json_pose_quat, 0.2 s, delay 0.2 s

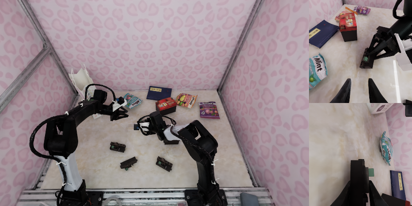R 408 7 48, 58 57 -58, 73 -6 68, 30. L 431 116 129, 16 -82 -54, -98 -21 2, 32. Camera -121 -61 880, 65 0 -76, -1 -100 -1
{"right": {"position": [0.408, 0.007, 0.048], "rotation": [0.046, 0.567, 0.684, 0.456], "gripper": 0.030}, "left": {"position": [0.431, 0.116, 0.129], "rotation": [0.308, 0.686, -0.549, 0.365], "gripper": 0.032}}

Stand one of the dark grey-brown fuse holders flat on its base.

{"right": {"position": [0.408, 0.008, 0.037], "rotation": [0.043, 0.564, 0.686, 0.457], "gripper": 0.000}, "left": {"rotation": [0.308, 0.685, -0.549, 0.366]}}
